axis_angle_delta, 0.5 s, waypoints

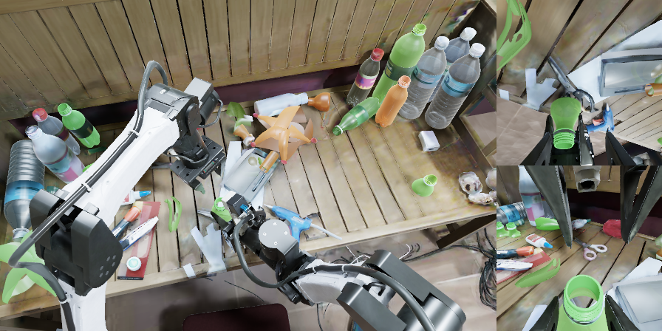R 332 103 89, 61 77 -20, 79 -62 0, 42. L 375 133 141, -5 -22 -97, 82 -56 8, 50. Camera 52 13 797, 49 5 -87, 11 -99 0

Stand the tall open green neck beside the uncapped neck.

right position: 3.8 -14.1 3.6; rotation: 0.00 0.01 -1.00 15.9; gripper: 3.6
left position: 6.0 5.5 -0.6; rotation: 0.05 -0.58 0.81 34.7; gripper: 6.6
